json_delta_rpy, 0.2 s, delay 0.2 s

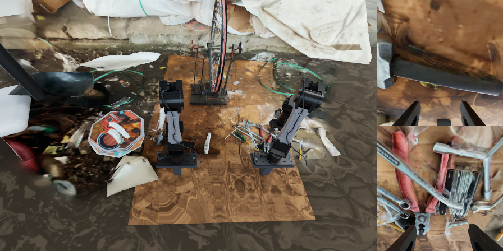R 225 -357 87, 1 0 -100, -12 -99 0, 66. L 207 270 87, -4 0 -100, 6 -100 0, 52. Camera -496 191 1057, 62 0 -78, 0 -100 0

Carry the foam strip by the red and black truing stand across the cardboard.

{"right": {"position": {"x": 1.1, "y": -22.5, "z": 0.0}, "rotation": {"roll": 0.0, "pitch": 0.1, "yaw": 0.2}}, "left": {"position": {"x": -1.1, "y": -14.3, "z": 0.2}, "rotation": {"roll": -0.2, "pitch": 0.0, "yaw": -1.6}, "grip": 0.56}}
